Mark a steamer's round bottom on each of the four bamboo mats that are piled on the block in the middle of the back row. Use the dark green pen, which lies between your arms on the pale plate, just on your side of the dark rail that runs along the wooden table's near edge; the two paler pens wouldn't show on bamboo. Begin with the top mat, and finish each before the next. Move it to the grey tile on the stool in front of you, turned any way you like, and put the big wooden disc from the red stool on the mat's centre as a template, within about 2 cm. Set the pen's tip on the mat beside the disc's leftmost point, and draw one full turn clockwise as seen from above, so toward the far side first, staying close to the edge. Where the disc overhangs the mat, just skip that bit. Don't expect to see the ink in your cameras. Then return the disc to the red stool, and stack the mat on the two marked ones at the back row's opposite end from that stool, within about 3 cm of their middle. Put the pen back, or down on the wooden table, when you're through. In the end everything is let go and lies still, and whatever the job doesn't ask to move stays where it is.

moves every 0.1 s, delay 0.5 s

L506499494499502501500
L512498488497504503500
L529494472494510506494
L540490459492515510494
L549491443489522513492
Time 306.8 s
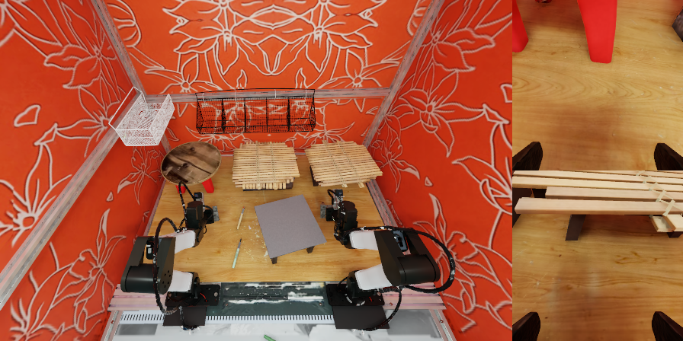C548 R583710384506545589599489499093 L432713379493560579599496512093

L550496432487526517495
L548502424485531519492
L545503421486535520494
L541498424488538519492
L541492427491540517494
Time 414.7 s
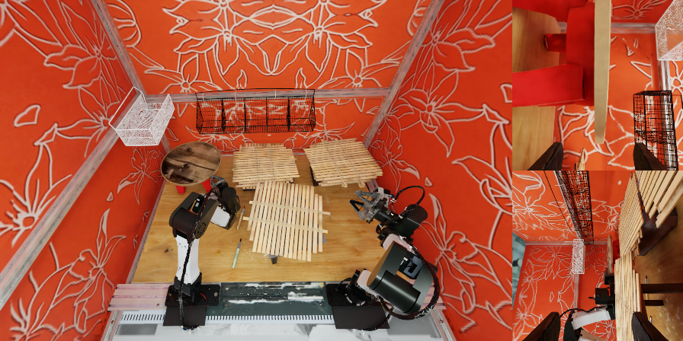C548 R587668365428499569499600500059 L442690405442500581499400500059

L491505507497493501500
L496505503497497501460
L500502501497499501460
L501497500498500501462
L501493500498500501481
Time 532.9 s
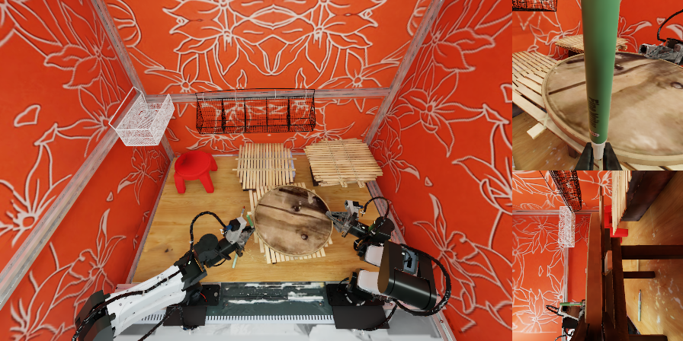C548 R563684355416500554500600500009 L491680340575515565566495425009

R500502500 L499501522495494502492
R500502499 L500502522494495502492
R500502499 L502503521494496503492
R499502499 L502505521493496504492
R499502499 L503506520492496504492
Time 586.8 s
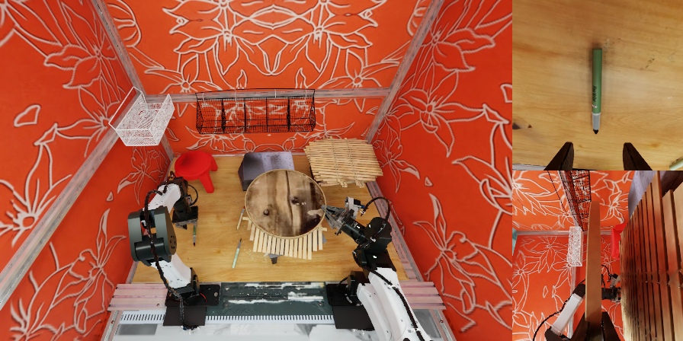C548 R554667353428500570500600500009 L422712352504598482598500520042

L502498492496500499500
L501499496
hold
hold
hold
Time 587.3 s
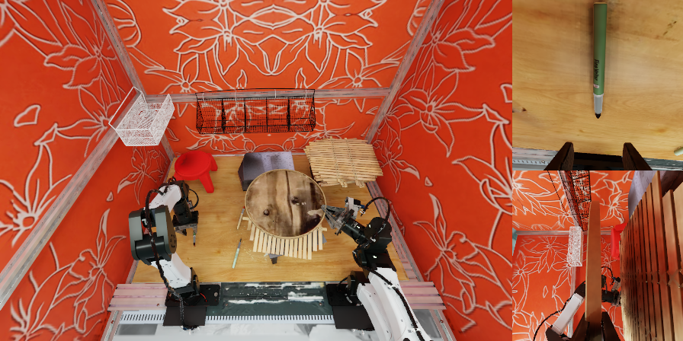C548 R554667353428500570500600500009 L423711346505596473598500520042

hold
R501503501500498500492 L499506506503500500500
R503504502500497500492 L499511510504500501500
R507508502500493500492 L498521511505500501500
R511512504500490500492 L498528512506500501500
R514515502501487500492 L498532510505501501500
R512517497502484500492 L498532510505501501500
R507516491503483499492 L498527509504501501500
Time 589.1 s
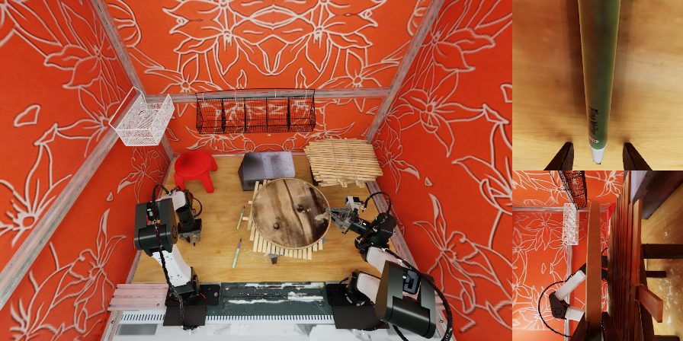C548 R561677355415499552501600504009 L423725345505595470598500519042

R502515499491502504492 L499502503502500500492
R502513499491502503492 L499498503
R501510500493501503492 L499494503
R501504501496501502492 L500482503
R501502501 L500471503
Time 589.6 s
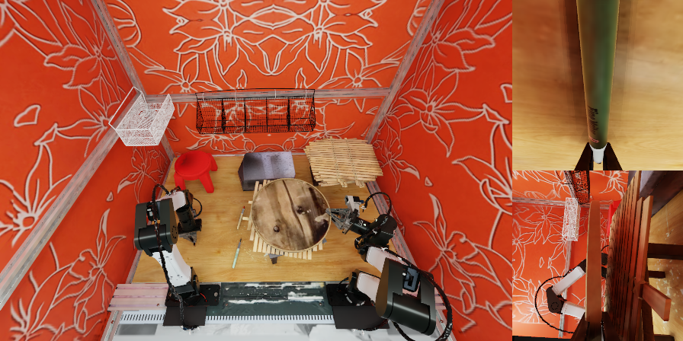C548 R560677354414498551502600507009 L423725344506595470598500519009

L500460503
L499453503
L500459500
L501467495
L501478494
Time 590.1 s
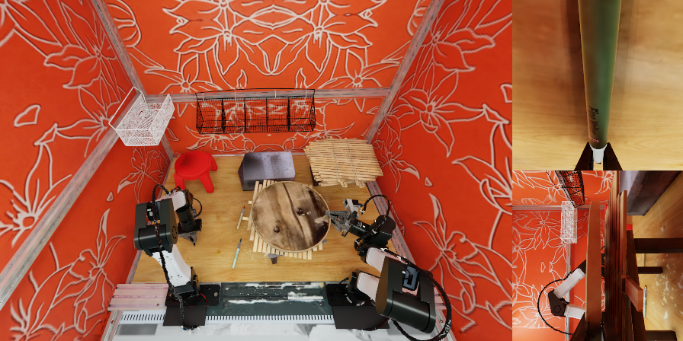C548 R561680354414500552499600499009 L423724344506595470598500518009

L501483495
L501486498
L500487500
L500487502
L500487502
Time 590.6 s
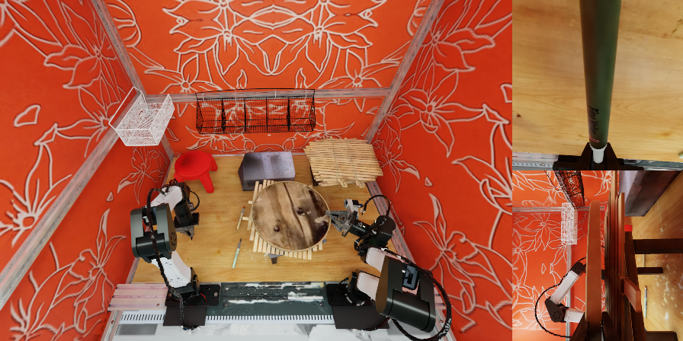C548 R561680354415499552499600500009 L423714345505596471598500518009

L500489502
L500493500
L500498499
hold
hold
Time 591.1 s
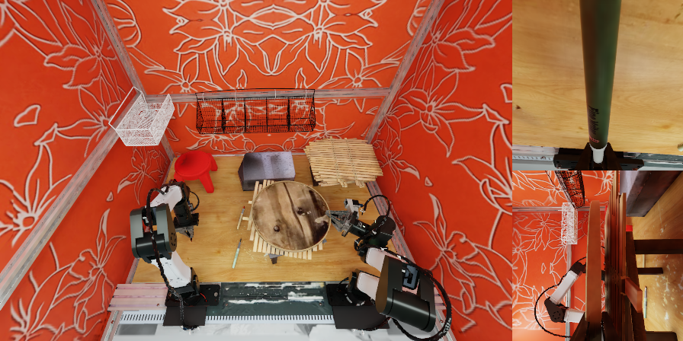C548 R561680354415499552499600500009 L423712345505595471598500518009

hold
hold
R500501500501500499492 L505497502505501501492
R500502500503500498492 L511493503509503501492
R500505500503500498492 L523484504521508500492
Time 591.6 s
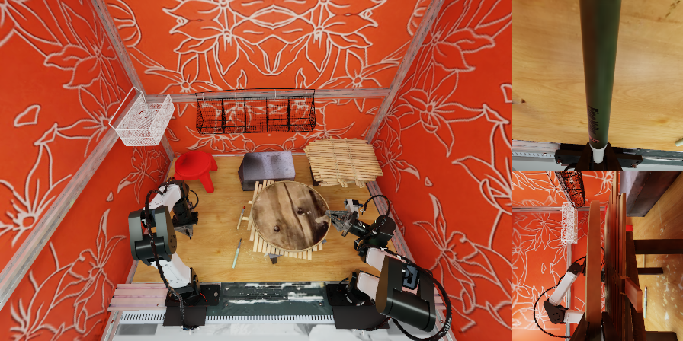C548 R561680354415499552499600500009 L423710345505596471598500518009

R500509500503500498492 L535479505530512499492
R500511500501500499492 L545474507539515496492
R500511500500500500492 L549471513544517493492
R500506500 L552469517546518489492
R500505499500500499492 L553467522547519487492
R500503498 L556464525547520485492
R500503499 L559459528548520483492
R499504499 L563453529548520480492
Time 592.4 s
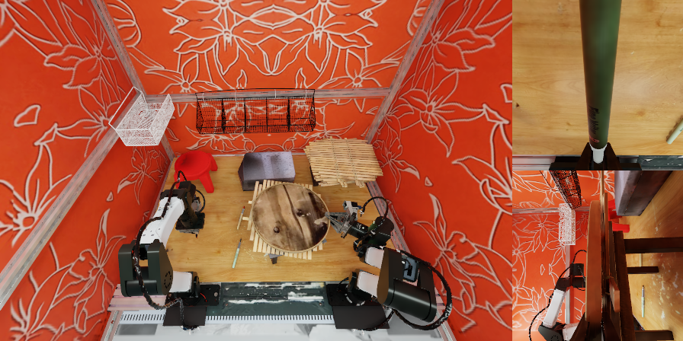C548 R561684354415500552499600498009 L436699344504600509600497498009

R499504500 L566445529549520477492
R499504500 L568439527548519474492
R500504500 L568432524547518472492
R500504500 L561434521541515472492
R500503500 L553434517537511472492
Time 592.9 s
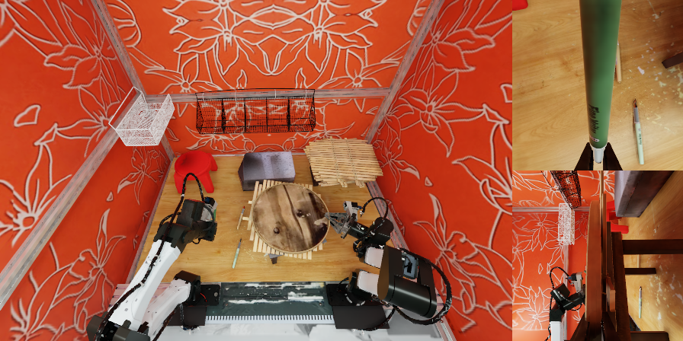C548 R561684354415500552500600500009 L456687345528579555593492465009

R499503500 L540446514530507476492
R499503500 L530461511524504480492
R500503500 L517478510519501484492
R500503500 L510489508515500487492
R500503500 L506489507513500488492
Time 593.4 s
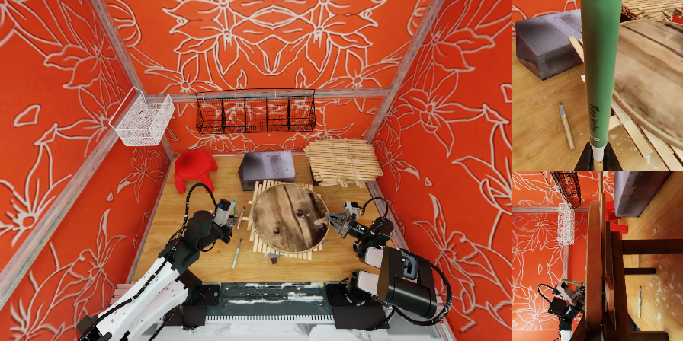C548 R561684354415500552500600500009 L479675348559540570578491438009

R500503499 L505485505512500489492
R500503500 L505479504511500490492
R500503499 L504477504510500491492
R499502499 L504476503510500491492
R500502499 L504478503509500492492
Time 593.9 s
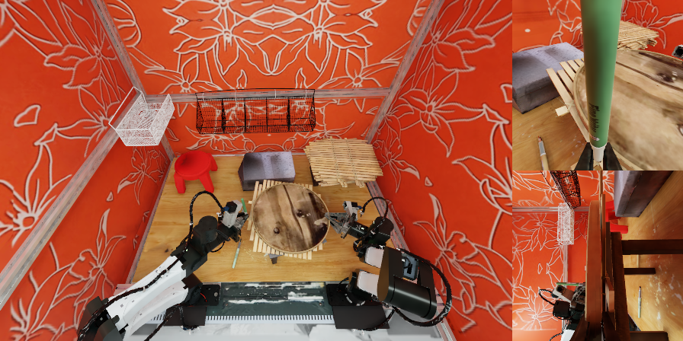C548 R561684354415500552500600500009 L486677350566527570574492434009

R500502499 L503479503508500492492
R500503499 L503481503508500492492
R499503499 L503482502507500493492
R499503499 L502483502507500494492
R499502499 L502483502506500495492
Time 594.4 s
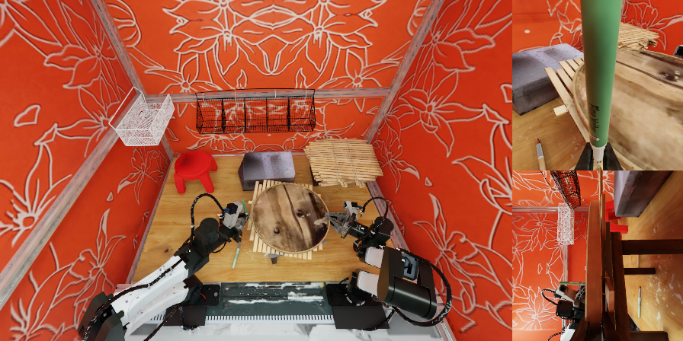C548 R561684354415500552500600500009 L486678351566524571574492434009

R500502499 L501486502505500496492
R500502499 L501491501503500497492
R500503499 L501495501
R499503499
R499503499
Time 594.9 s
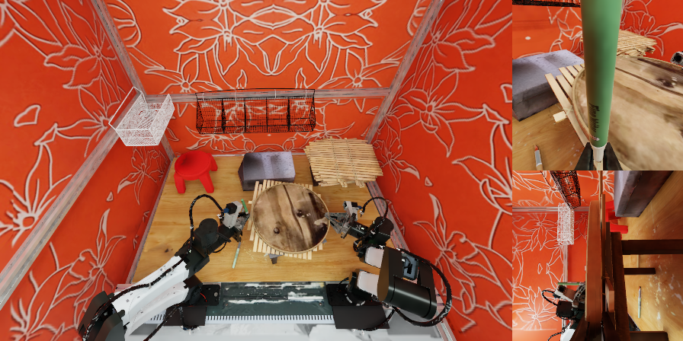C548 R561684354415500552500600500009 L487675351567519572574492433009

R500502499
R500502499
R500502499 L500501499501500499492
R499502499 L501500499503500498492
R499502499 L501505499503500498492
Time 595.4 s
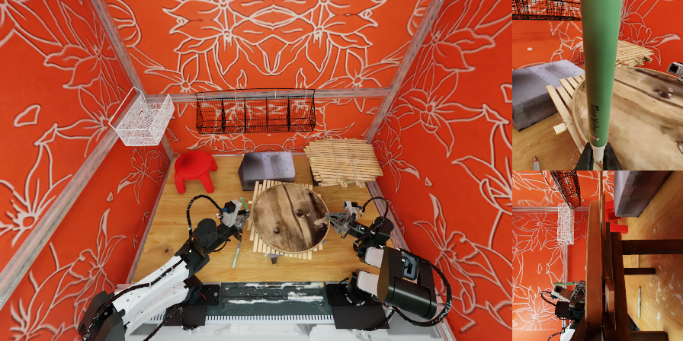C548 R561684354415500552500600500009 L487672352567515572574492433009

R500503499 L502507500503501497492
R500503500 L502504504502500498492
R500502499 L503498508502500498492
R499502499 L503498514500499499492
L502503518497499501492
R499503499 L503505525494499502492
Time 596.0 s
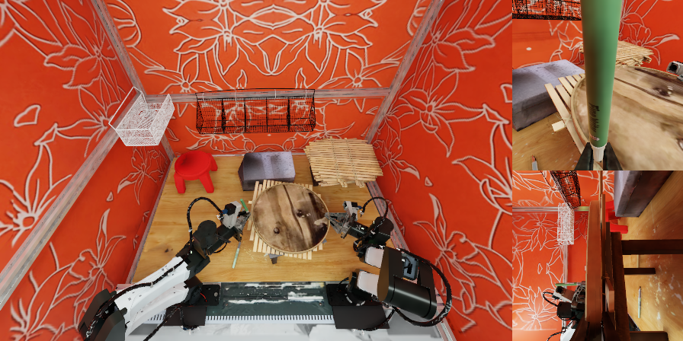C548 R561684354415500552500600500009 L487675351568514572573492433009

R500502499 L504506530492499504492
R500502499 L506508533490498506492
R500503499 L506510535488497507492
R499503499 L510512532486497509492
R499502499 L512513531485497509492
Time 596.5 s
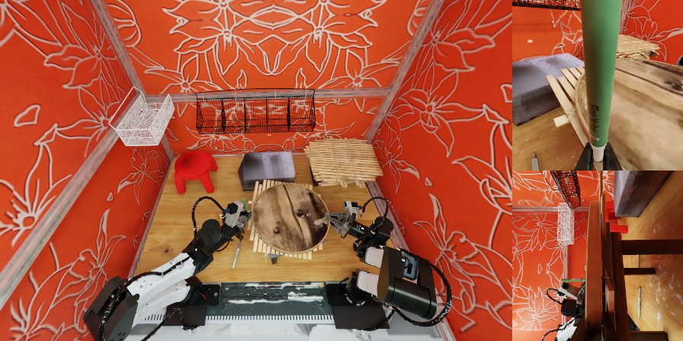C548 R561684354415500552500600500009 L488679357565517574576490435009

R499502499 L517513528485497509492
R500502499 L518513527486496509492
R500502499 L522512525487497509492
R500502499 L525511523489499508492
R500502499 L530511519490502507492
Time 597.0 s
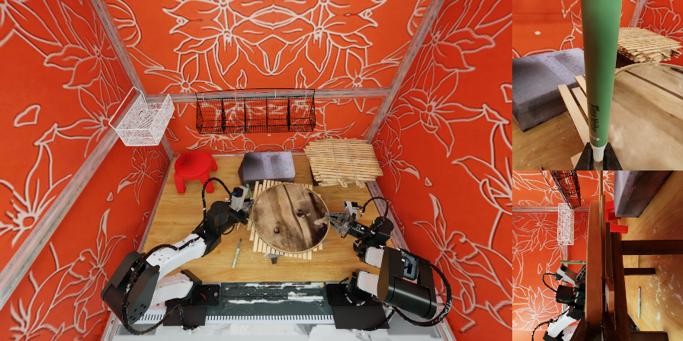C548 R561684354415500553500600500009 L491679371561528575579488440009

R500503499 L532511516491504507492
R499503499 L535512513492505507492
R499502499 L537512510493507506492
R499502499 L540513506494509506492
R500502499 L541514503494510506492
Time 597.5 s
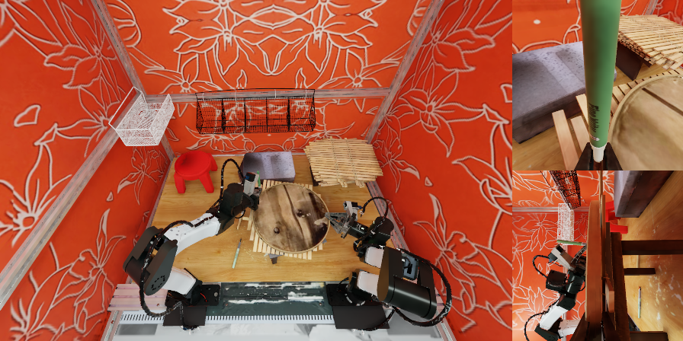C548 R561684354415500553500600500009 L500679384555538574583488445009

R500502499 L542515499494511506492
R500502499 L544516496494512506492
R499503499 L545518490494513506492
R499502499 L545519488494513507492
R499502499 L544521484494513507492
